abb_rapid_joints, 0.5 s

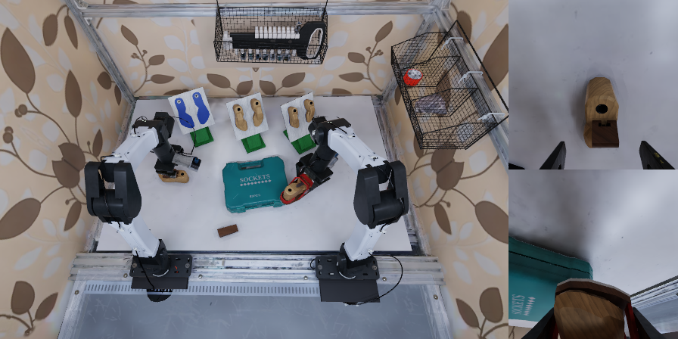R joints 14 104 78 -75 -19 64, 268 -181 111, -24 28 -93, -78 -63 1, 61. L joints -3 104 77 -62 0 97, 333 292 88, 1 0 -100, -99 17 -1, 62. Camera -122 -27 947, 47 3 -88, 1 -100 -2
T_ROB_R: MoveAbsJ [14.2,103.6,78.4,-74.5,-19.1,64.3], vmax, fine, tool0;
T_ROB_R: g_MoveTo 60.9;
T_ROB_L: MoveAbsJ [-2.9,104.0,76.8,-62.3,0.2,97.2], vmax, fine, tool0;
T_ROB_L: g_MoveTo 62.4;

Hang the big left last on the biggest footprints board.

T_ROB_R: g_MoveTo 20.4;
T_ROB_L: MoveAbsJ [-3.7,106.3,71.5,-54.8,-0.3,95.9], vmax, fine, tool0;
T_ROB_L: g_MoveTo 62.8;
